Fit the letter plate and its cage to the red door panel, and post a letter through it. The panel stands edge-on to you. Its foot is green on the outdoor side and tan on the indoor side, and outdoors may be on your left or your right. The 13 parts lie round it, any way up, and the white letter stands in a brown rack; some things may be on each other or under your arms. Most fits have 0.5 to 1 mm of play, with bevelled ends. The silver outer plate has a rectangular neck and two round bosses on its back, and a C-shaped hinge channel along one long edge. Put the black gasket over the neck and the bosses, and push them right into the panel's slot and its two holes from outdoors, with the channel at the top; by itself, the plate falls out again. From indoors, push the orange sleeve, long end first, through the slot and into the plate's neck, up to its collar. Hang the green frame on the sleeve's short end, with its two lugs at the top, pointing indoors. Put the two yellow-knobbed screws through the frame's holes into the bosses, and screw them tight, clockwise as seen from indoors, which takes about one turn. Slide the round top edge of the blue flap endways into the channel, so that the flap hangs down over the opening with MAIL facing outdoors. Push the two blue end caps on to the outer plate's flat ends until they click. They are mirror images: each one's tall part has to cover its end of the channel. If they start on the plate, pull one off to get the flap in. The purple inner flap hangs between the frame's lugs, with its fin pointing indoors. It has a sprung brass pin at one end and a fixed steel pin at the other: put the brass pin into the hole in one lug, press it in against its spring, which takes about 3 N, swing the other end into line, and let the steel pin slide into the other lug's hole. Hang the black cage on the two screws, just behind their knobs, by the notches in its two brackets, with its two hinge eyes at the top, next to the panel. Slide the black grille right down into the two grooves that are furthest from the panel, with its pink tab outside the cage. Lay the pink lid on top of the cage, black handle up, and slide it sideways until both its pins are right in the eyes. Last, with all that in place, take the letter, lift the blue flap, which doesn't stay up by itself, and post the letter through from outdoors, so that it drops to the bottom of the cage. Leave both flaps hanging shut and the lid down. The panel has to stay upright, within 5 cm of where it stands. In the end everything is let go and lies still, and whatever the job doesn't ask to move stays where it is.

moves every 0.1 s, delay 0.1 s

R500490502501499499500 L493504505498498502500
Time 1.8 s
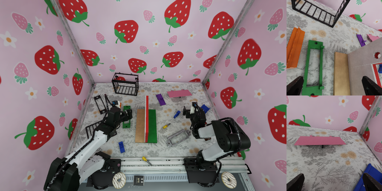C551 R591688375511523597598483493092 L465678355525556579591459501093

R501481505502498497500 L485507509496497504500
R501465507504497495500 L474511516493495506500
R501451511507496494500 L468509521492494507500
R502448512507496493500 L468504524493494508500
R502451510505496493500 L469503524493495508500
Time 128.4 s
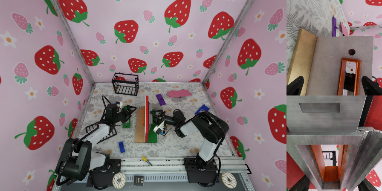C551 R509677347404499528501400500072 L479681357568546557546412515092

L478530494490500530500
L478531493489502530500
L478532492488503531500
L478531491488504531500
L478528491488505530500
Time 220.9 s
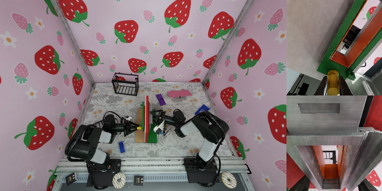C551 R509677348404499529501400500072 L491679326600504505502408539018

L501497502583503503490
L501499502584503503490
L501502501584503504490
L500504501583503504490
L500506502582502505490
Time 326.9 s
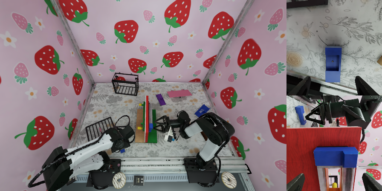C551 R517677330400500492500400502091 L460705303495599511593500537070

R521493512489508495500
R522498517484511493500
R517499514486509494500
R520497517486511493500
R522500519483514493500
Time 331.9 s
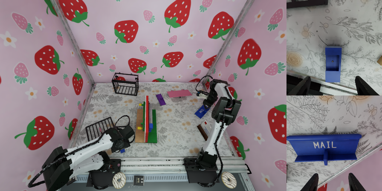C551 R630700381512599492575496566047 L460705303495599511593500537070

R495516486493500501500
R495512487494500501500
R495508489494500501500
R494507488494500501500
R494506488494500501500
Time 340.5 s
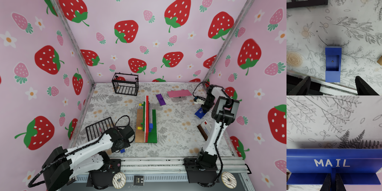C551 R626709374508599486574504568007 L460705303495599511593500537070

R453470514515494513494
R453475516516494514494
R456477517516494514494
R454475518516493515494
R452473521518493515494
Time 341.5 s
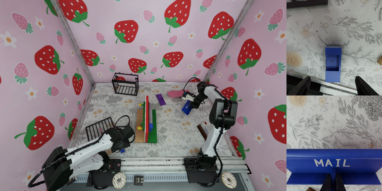C551 R592700379479598505558508581007 L460705303495599511593500537070

R450470519516492518494
R453470517516492517494
R451468518516491518494
R449466519516491519494
R452466518516491518494
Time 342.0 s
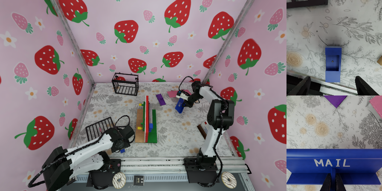C551 R576697381463593509548510587007 L460705303495599511593500537070

R450465517515491519494
R449464517515490520494
R452464516515491519494
R450463517515490520494
R448462518514489521494
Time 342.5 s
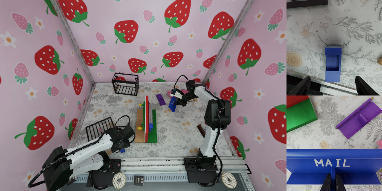C551 R560693383448585511537510592007 L460705303495599511593500537070

R452463517513490520494
R450464518513489521494
R449469517512488522494
R453473515510489520494
R451472514510488521494
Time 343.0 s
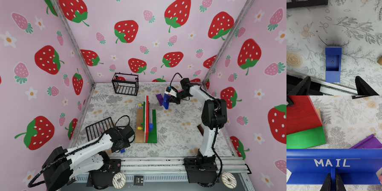C551 R545687386433574510523508597007 L460705303495599511593500537070

R450469514511487522494
R454468514511488521494
R457471510510489519494
R463474507509491517494
R467475506508493516494
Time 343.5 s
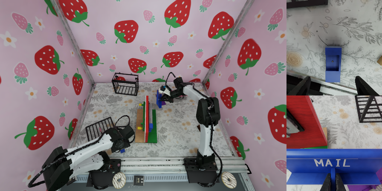C551 R530685387422563504510507599007 L460705303495599511593500537070

R470476506507494515494
R476477507506495513494
R479479505505497511494
R482480505505498510494
R482480504505498509494
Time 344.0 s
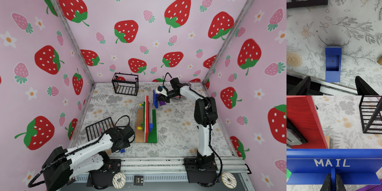C551 R523684387418557502505504600007 L460705303495599511593500537070

R483481501504498509494
R483483499503498509494
R484483499503499508494
R487480501503499508494
R489478503504499508494
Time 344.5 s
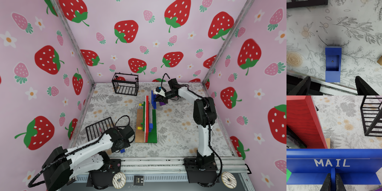C551 R520686386418557501504504600007 L460705303495599511593500537070

R491476504505499508494
R492476504505499508494
R492477503504499508494
R493477503504499508494
R493477502504499508494
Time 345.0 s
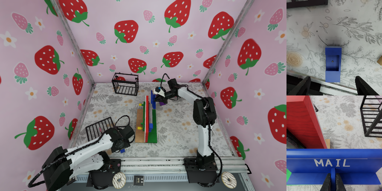C551 R519686386417556501504504600007 L460705303495599511593500537070

R493477502504498508494
R493477502504498508494
R492476503505498508494
R492476503505498508494
R492475503505498508494
R493475503505498508494
R492476503505498508494
R492476503505498508494
R492476503505498508494
R492475503505498508494
R492476503505498508494
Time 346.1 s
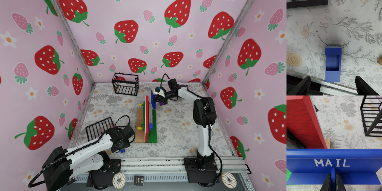C551 R519686386417556501504504600007 L460705303495599511593500537070

R493477503504499507494
R494478502504499506494
R494478502504499506494
R494478502504499506494
R494478502504499506494
R494478501504499506494
R494479501504499506494
R494479501504499506494
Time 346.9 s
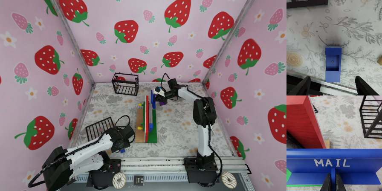C551 R519686386417555502504503600007 L460705303495599511593500537070

R495479501503498506494
R495479500503498506494
R495479500503498506494
R495479501503499506494
R495479501503499505494
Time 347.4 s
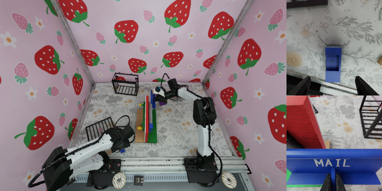C551 R519685386416555502504504600007 L460705303495599511593500537070

R495479501503499505494
R495479501503499505494
R495479501503499505494
R495479501503499505494
R495479501503499505494
R495479501504499505494
R496481502504499505494
R497483502504499504494
R498488502503499503494
R498491502503500502494
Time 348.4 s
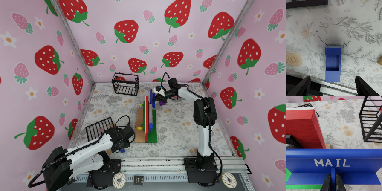C551 R518683386414552501503503600007 L460705303495599511593500537070

R499491503503500501494
R499491503503500501494
R499491502503500501494
R499491502503500501494
R499491502503500501494
R499491502503500501494
R499491502503500501494
R499492502
R499494502
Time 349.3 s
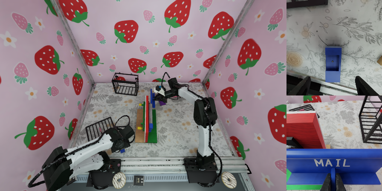C551 R518681386414551502503502600007 L460705303495599511593500537070

R499498502
hold
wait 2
R499500500
R498499498
R497499496501499501494
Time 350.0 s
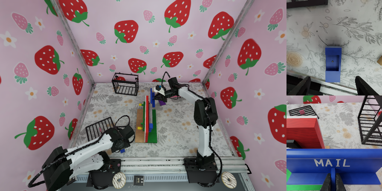C551 R517680387414551502503501600007 L460705303495599511593500537070

R497499495
R498500495
R500504495
R501507495
R502508495
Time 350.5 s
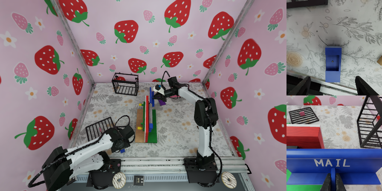C551 R516678386413549503502497600007 L460705303495599511593500537070

R502508495
R502507496
R502507496
R502507496
R502507496
R502507496
R501507496
R501506496
R502506496
R501506497
R501506497
R501506497
R501506497
R501506497
R501505497
R501503498
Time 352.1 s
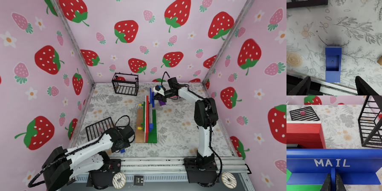C551 R516679386413550503502499600007 L460705303495599511593500537070

hold
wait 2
R500500499
R500500498
R500500497
R500498497
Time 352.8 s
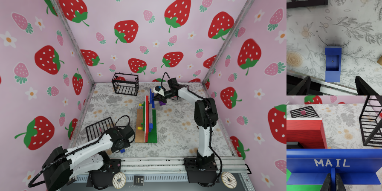C551 R516680385413550502502500600007 L460705303495599511593500537070

R500497497
R499497497
R499498497
R499499497
R499499497
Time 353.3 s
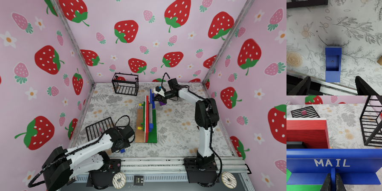C551 R517680384413550502502500600007 L460705303495599511593500537070

R499499497
R499499496
R499499496
R499499497
R499499497
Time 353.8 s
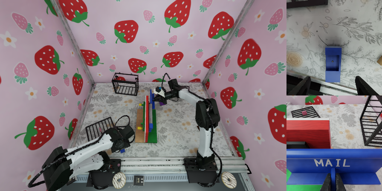C551 R517680383413549503503500600007 L460705303495599511593500537070

R499499497
R499499497
R499500497
R499500497
hold
hold
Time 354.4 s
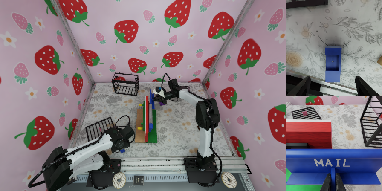C551 R516680382413549502502499600007 L460705303495599511593500537070

hold
R500501496
R500501493
R500500490
R500500490500500500494
R499500490
R499500489500500500494
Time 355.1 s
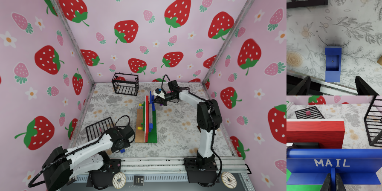C551 R516680378413550501501501600007 L460705303495599511593500537070

R499499487
R499499485
R499499482
R499500481
R499500481
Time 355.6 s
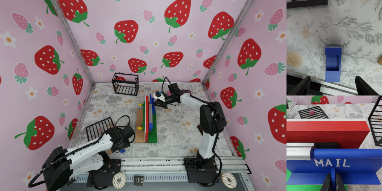C551 R516680371413550501501501600007 L460705303495599511593500537070

R499500481
R499500481
R499500481
R499500481
R499500481
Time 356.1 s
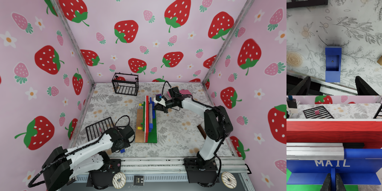C551 R516680362414550501501500600007 L460705303495599511593500537070

R499500482
R499500481
R498500482
R498500484
R499500488
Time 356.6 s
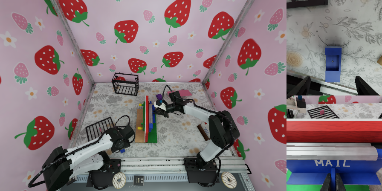C551 R516680353414551501501500600007 L460705303495599511593500537070

R499500491
R499500493
R499500496
R499500496
R499500496
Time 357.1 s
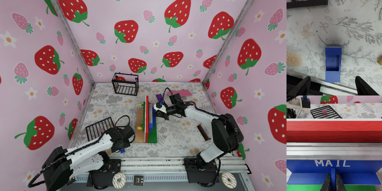C551 R516680349414551501501500600007 L460705303495599511593500537070

R499500496
R499500497501500501494
R499500498
R500500499
hold
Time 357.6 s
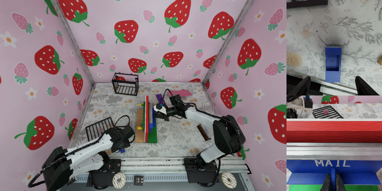C551 R516680347414550501501500600007 L460705303495599511593500537070

R500500502
R500500503
R500500503
R500500503
R499500502
R499500502
R499500502
R500500503
R500500503
R499500502
R499500502
R499500502
R499500502
R499500502
R499500502
R499500502
R499500502
R499500502
R499500502
R499500502
R499500502
R499500502
R499500502
R499500502
R499500502
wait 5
R501505500499501499524 L500505500
R503510499497502497524 L500510501
R504510499497502496519 L500515501
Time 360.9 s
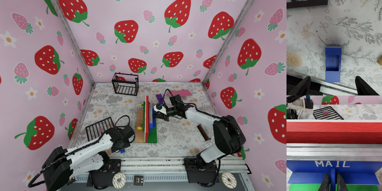C551 R515679347413549501501499600020 L460705303496599511593500537070

R505513498496503495500 L499518501
R505513497495503495500 L500518503
R505513497495503495500 L501518504
R511511497495503495500 L501517504
R515508497495503495500 L502517504
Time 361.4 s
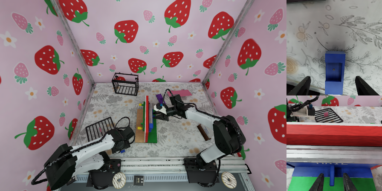C551 R515679347413548501501498600030 L460711303494599510593502537070

R520505496495503495500 L502512503
R523503496495503494500 L502507503
R523500494496502495500 L501504502
R520498493497501495500 L500503501
R517496494498501495500 L499503500
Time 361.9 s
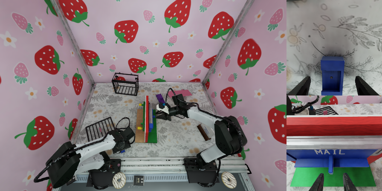C551 R520679348413549502502501600030 L460714304496599511593500537070

R515497494498501495500 L498503500
R514495495498501496500 L498503499
R514495496498501496500 L498503499
R514495496498501496500 L498503499
R512496496498501496500 L498503499
